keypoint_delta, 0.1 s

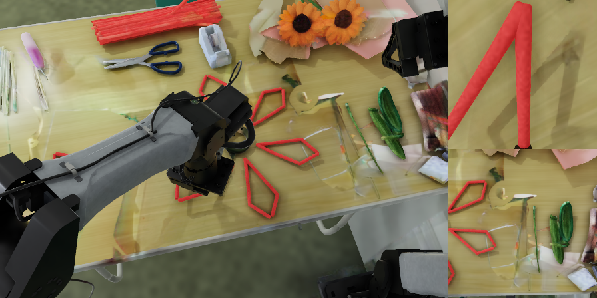R 286 394 358, -9 88 46, 98 -1 22, 92. L -18 664 261, 5 100 2, 94 -4 -35, 2. Camera 703, 3 89 46, 100 -3 0

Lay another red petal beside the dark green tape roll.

R500500500496500499504500501 L508516508491500497500500495
